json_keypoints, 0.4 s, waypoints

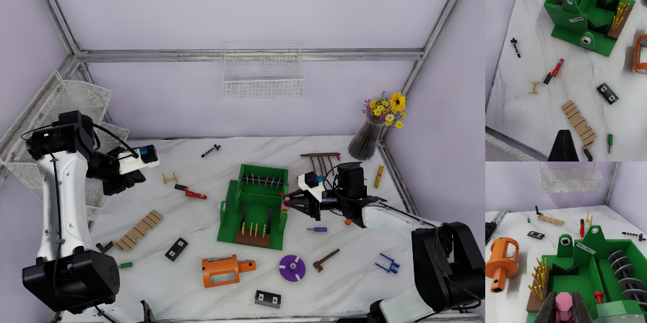R 319 -89 172, 17 95 -27, 98 -18 0, 13. L 317 311 294, 33 -43 -84, -94 -27 -23, 0. Camera -116 60 878, 64 -2 -77, -2 -100 0
{"right": {"points": [297.9, -202.5, 204.5, 302.3, -85.8, 172.4, 335.2, -91.8, 172.3]}, "left": {"points": [277.6, 361.7, 395.4, 308.0, 308.0, 292.0, 326.7, 313.3, 296.6]}}

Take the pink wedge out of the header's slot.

{"right": {"points": [298.4, -203.4, 233.3, 314.3, -90.2, 195.3, 333.8, -94.6, 195.5]}, "left": {"points": [277.5, 361.5, 395.3, 308.0, 307.7, 292.0, 326.7, 313.0, 296.7]}}
